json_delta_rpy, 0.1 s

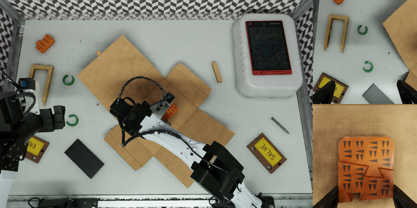R 318 -4 21, 31 -30 -90, -69 -72 1, 76. L 307 326 189, 54 2 -84, 4 -100 0, 91. Camera 155 7 851, 25 -1 -97, -1 -100 1

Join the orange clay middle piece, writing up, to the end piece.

{"right": {"position": {"x": -0.1, "y": -0.5, "z": -0.4}, "rotation": {"roll": 0.0, "pitch": 0.0, "yaw": 0.5}, "grip": 0.99}}
